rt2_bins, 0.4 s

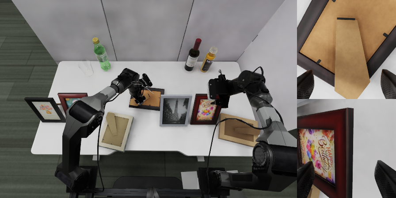R 356 -293 188, 23 21 -95, 97 2 24, 73. L 401 71 63, 6 -6 -100, -87 -50 -2, 80. Camera 3 -5 848, 44 2 -90, 3 -100 -1

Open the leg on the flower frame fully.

0 128 128 128 128 128 128 63 128 128 128 128 128 128 43
